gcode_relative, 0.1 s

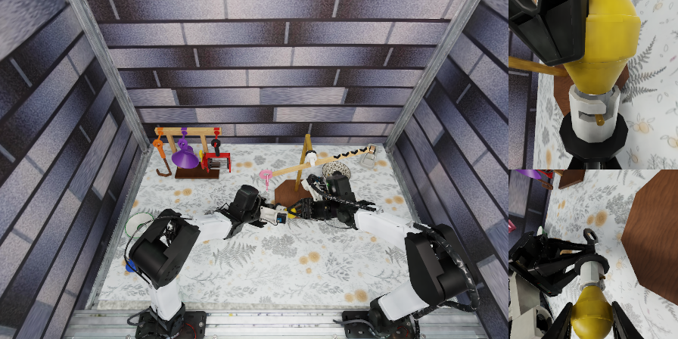R 323 -74 116, 26 79 -55, 28 -61 -74, 38. L 360 -1 77, 52 -64 -57, -69 8 -72, 13. Camera -120 59 893, 63 0 -78, 0 -100 0

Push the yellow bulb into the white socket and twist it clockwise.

T1 G91 G1 X0.1 Y-0.3 Z-0.3 A1.8 B3.0 C-1.6 S0.0
T2 G91 G1 X0.0 Y0.0 Z0.0 A0.0 B0.0 C0.0 S0.0
